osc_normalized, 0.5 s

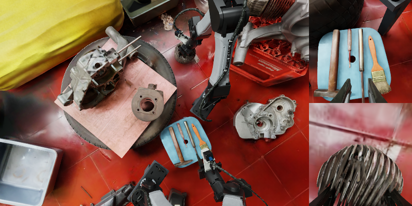R 261 -477 57, 19 -2 -98, -13 -99 -1, 78. L -118 -3 233, 55 -37 -75, -57 -82 -2, 28. Camera 150 0 971, 7 -10 -99, -80 -60 0

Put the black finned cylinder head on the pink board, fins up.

[0.002, 0.004, 0.001, 0.004, 0.001, 0.002, -0.66, -0.002, -0.002, 0.002, 0.000, 0.000, 0.000, 0.39]
